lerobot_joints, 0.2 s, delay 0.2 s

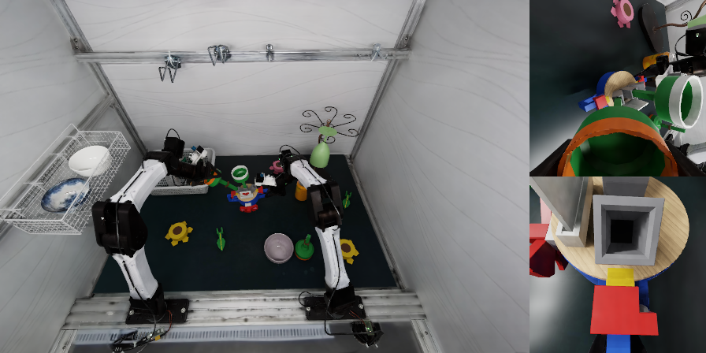R joints 14 136 117 -62 -37 -76, 450 -81 71, -4 61 -79, 100 7 0, 12. L joints -8 110 101 -54 43 -10, 434 141 211, 24 -71 -66, -23 -70 68, 75. Camera -135 -60 882, 65 -1 -76, -2 -100 0
{"right_j1.pos": 14.4, "right_j2.pos": 136.3, "right_j3.pos": 116.7, "right_j4.pos": -61.8, "right_j5.pos": -37.2, "right_j6.pos": -76.3, "right_grip.pos": 13, "left_j1.pos": -7.6, "left_j2.pos": 110.3, "left_j3.pos": 100.8, "left_j4.pos": -54.1, "left_j5.pos": 42.7, "left_j6.pos": -9.6, "left_grip.pos": 84}

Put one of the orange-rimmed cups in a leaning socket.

{"right_j1.pos": 14.4, "right_j2.pos": 136.3, "right_j3.pos": 116.7, "right_j4.pos": -61.8, "right_j5.pos": -37.2, "right_j6.pos": -76.3, "right_grip.pos": 0, "left_j1.pos": -9.3, "left_j2.pos": 109.9, "left_j3.pos": 97.6, "left_j4.pos": -49.1, "left_j5.pos": 41.5, "left_j6.pos": -12.9, "left_grip.pos": 38}
